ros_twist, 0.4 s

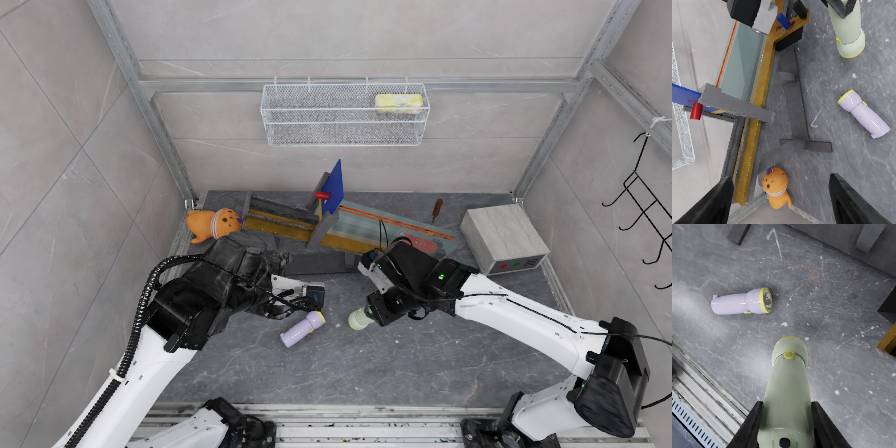R 229 -15 177, 22 42 -88, 56 -79 -23, 35. L 228 167 321, 61 -36 -70, -72 12 -69, 72. Camera -114 72 896, 63 0 -77, -1 -100 0

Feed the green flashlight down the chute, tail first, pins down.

right_twist: {linear: {x: 0.004, y: 0.025, z: 0.041}, angular: {x: 0.57, y: -0.34, z: 0.30}}
right_gripper: {position: 0.000}
left_twist: {linear: {x: 0.000, y: 0.000, z: 0.000}, angular: {x: 0.00, y: 0.00, z: 0.00}}
left_gripper: {position: 0.072}
